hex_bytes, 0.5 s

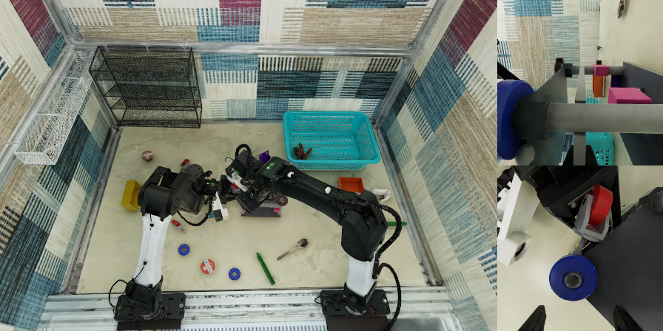R 16 846 452, -19 96 21, 68 -2 73, 55. L 1 900 512, 99 0 -16, 1 100 3, 6. Camera 982, 1 82 57, 100 -1 0

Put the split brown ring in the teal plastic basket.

5F59EC6B17E575784F6518028047FF8007F47FFFFF
